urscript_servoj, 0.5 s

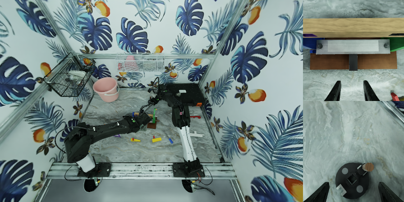R joints 16 148 126 -36 -24 -34, 576 -71 39, 35 54 -76, 84 -55 0, 79. L joints -47 103 70 -35 -21 -42, 290 14 82, 49 -7 -87, -12 -99 1, 36. Camera -56 -61 808, 63 0 -78, 0 -100 0
servoj([0.2748, 2.5754, 2.2044, -0.6255, -0.4185, -0.6004]) # right
rq_move(39) # right
servoj([-0.8272, 1.8029, 1.2284, -0.6025, -0.3668, -0.7289]) # left
rq_move(157) # left

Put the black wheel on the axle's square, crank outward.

servoj([0.2812, 2.6056, 2.1962, -0.5858, -0.4136, -0.5977]) # right
rq_move(37) # right
servoj([-0.8272, 1.8029, 1.2284, -0.6014, -0.3668, -0.7289]) # left
rq_move(155) # left
